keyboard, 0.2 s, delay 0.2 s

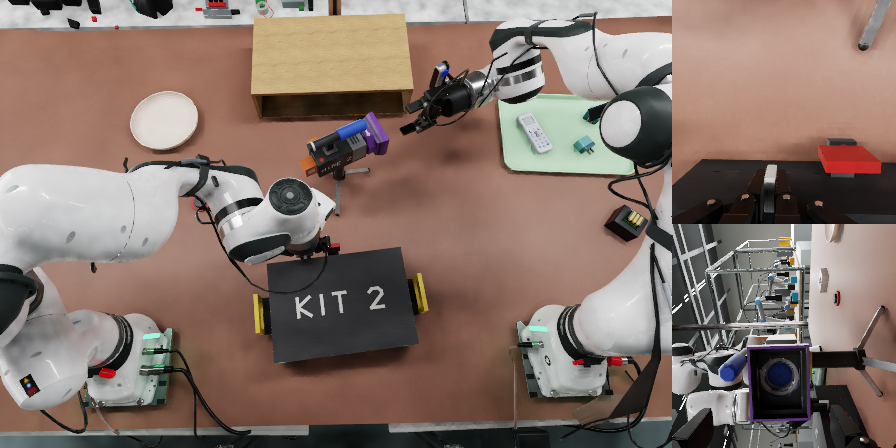R 164 853 562, -89 0 -45, 0 100 0, 90. L -80 954 254, -1 100 0, 99 1 13, 11. Camera 1048, 0 94 33, 100 0 0

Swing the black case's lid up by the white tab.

L> d1 r23 s8 x11
